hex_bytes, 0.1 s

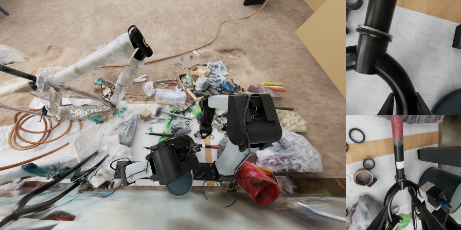R 189 625 106, 2 85 -52, -20 -51 -84, 46. L 95 758 0, 42 91 3, 19 -6 -98, 31. Camera 799, -1 93 36, 100 1 0

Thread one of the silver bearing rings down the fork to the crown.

8048008018097FD80384D80E8078147F580680AFFF
